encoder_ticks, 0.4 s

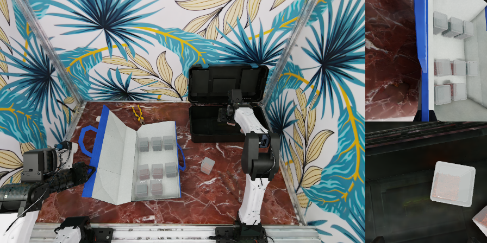R joints 0 118 97 -36 6 8, 527 -318 110, 52 -10 -85, -17 -99 0, 76. L joints 3 39 59 -70 22 -18, 177 248 245, 59 -34 -73, 7 -88 47, 5. Camera -111 -66 884, 62 -1 -78, 0 -100 1
2052,3388,3151,1638,2112,2143,76,2087,2491,2715,1249,2302,1840,5

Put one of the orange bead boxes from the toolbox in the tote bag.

2053,3392,3164,1646,2133,2153,76,2087,2491,2715,1249,2302,1840,0
